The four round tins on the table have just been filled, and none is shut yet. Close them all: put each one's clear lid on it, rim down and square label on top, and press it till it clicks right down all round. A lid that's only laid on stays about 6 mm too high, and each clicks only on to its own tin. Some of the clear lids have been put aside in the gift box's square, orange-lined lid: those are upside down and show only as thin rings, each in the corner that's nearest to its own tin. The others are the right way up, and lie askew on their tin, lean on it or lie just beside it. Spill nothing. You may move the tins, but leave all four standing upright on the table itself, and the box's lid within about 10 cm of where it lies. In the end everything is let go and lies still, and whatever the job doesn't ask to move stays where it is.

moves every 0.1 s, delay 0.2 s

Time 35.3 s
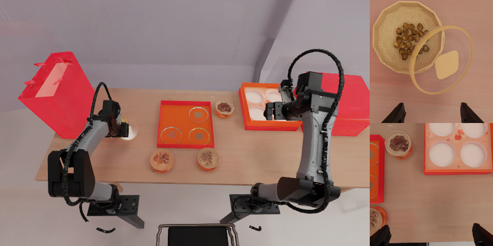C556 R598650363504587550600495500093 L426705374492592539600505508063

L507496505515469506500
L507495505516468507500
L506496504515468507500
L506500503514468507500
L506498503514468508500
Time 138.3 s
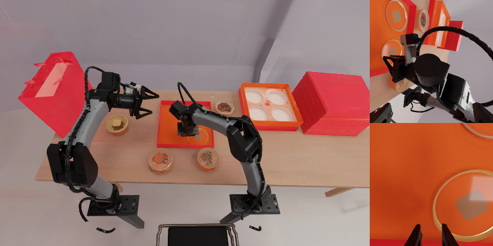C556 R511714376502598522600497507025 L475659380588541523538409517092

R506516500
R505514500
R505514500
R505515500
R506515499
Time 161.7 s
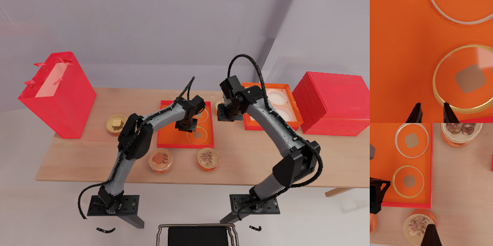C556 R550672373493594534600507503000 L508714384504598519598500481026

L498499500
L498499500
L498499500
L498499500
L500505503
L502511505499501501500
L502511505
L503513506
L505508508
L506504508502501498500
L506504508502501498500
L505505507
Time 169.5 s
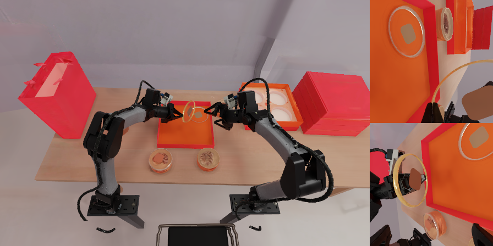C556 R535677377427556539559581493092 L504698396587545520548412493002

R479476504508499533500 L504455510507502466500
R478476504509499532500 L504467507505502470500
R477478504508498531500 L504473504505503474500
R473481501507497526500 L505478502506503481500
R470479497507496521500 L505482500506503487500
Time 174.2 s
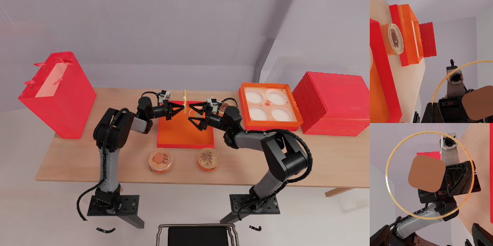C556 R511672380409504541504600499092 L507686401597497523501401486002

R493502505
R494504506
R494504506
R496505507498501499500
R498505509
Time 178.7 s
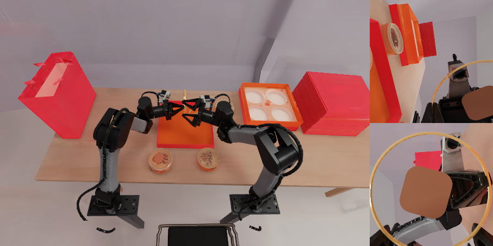C556 R505672385409505541505600498092 L507686401597497523500401486002

R502501498
R501501498
R501501498
R501501498
R501500498
R501501498
R501501498
R501501498
R501501498
R501501498
hold
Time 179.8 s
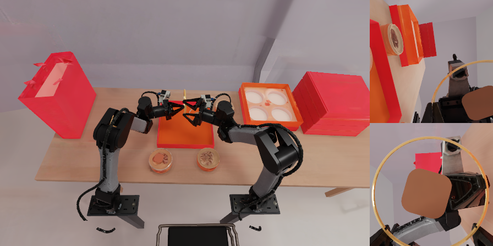C556 R505672385409505541505600499092 L507686401597497523500401486002

hold
hold
hold
hold
R500501500499500500495
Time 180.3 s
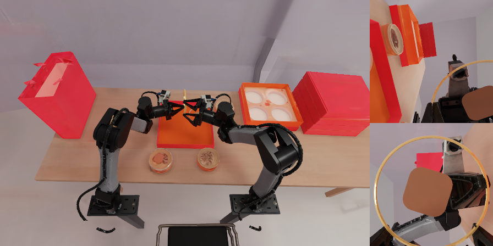C556 R505672385409504541505600501092 L507686401597497523500401486002

R500501500499500500495
R500500500500500500495
R500499500500500500495
R500499500500500500495
R500499501500500500495
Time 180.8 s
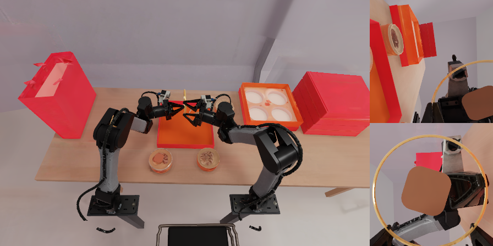C556 R505673385409504541505600501087 L507686401597497523501401486002

R500499501500501500495
R500499501500501500495
R500499501500501500508
R500499500
R500499499
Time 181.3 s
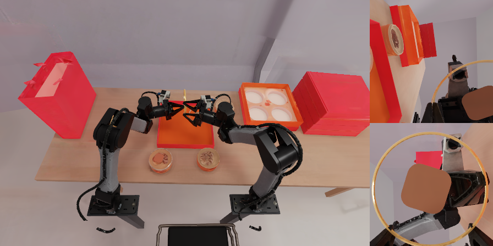C556 R505673385408504540505600501083 L507686401597497523501401486002

R500499498
R500499498
R500499498
R499499498
hold
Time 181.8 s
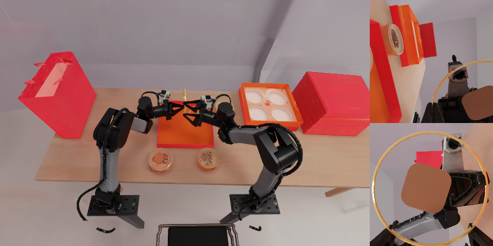C556 R505673384408504540505600501083 L507686401597497523501401486002

hold
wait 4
R501499501
R501499501
R501499501
R501499501
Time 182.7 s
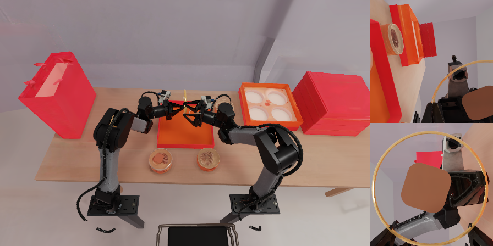C556 R505673384409504540505600501083 L507686401597497523501401486002

hold
hold
hold
hold
hold
R500499501500500500504
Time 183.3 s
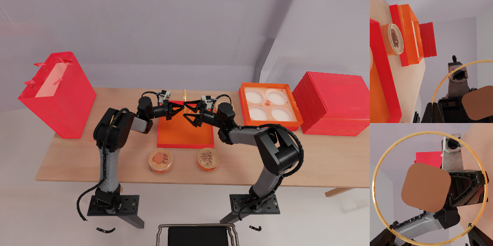C556 R505673384409504541505600501083 L507686401597497523501401486002

hold
hold
hold
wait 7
L500500500500500500525
L500500500500500500525
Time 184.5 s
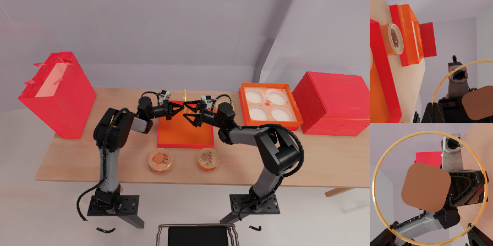C556 R506673384409504541505600501082 L507686401597497523501401486002

R500499500500500500504 L500500500500500500516
R499497499501499501504
R499497498501498501504
R500500500500500500504 L500500500500500500500
R500500500500500500504
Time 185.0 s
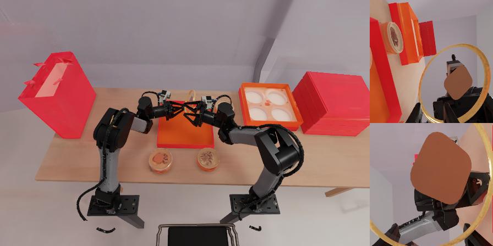C556 R506673385409506542506600499072 L507686400598497522500401486026

R500500500500500500504
R499499499501499500505
R499498498
R499498498
R499497498
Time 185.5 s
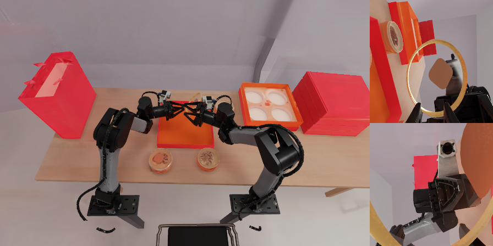C556 R506674385410507543506600498063 L507686400598497521500401486026

R499497498
R498497497
R498497497
R498497497
R499497498
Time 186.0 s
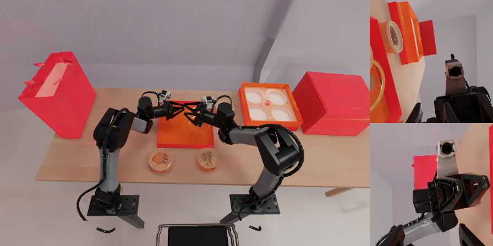C556 R506674385410507543507600498063 L507686400598497521500401486026

R499497498
R499497498
R499497498
R499497497
R498497497
R498497498
R499497498
R499497499
R499497499
R499497498
R499497498
R499497498
R499497499
R499497499
R499497499
R499497499
R499497499
R499497499
R499497499
R499497499
R499498499
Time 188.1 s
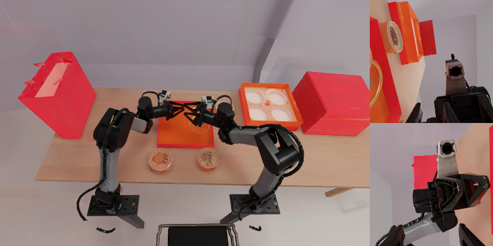C556 R506674385410506543507600499063 L507686400598497521500401486026

hold
hold
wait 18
R515497499 L504503498503501505494
R530494498500500498500 L508505496505502510494
R539492497 L510505495507502514495
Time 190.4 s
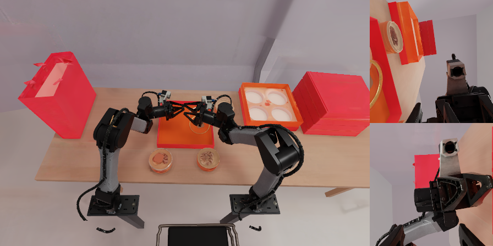C556 R506673385410506542506600500063 L507686400598498521501401486024

R544495491498501490500 L515503493511504518500
R541504484496499483500 L517503493513505520500
R527513483493498484500 L513504495511504516500
R528516483492499480500 L512510493510504519500
R531517484492499477500 L512514492510504521500
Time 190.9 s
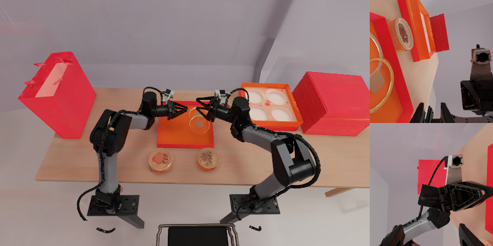C556 R523664385412510546514599506063 L512688399597515519519405477020

R539512482492500473500 L515512491512504524500
R545508480494501472500 L516509489514505525500
R544512476492500471500 L515509489514505526500
R544519473490500470500 L513511490514505527500
R545521473489500469500 L512513491513505527500
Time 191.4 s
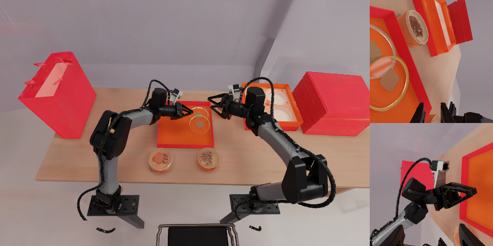C556 R536659383418529549538592508063 L517692397592536518540414467020

R546520471489501469500 L511514490513505528500
R533520475490500477500 L510515491513505528500
R519521478490499486500 L509519491512505528500
R508522482490499492500 L509522492511504529500
R505516488492500496500 L508527493510504530500
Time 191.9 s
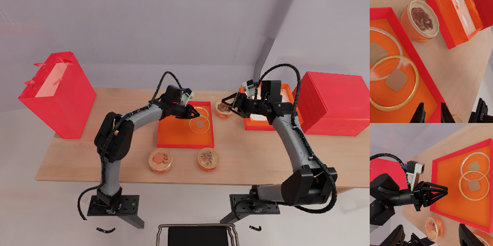C556 R551658378433555550566575506063 L525692393577560521562440450020

R504511492494501497500 L508531493510504531500
R503509494495501498500 L507531492510504531500
R503508495496501499500 L506529492510503530500
R503507495496501499500 L505526493510503530500
R503507495496501499500 L505525493510503530500
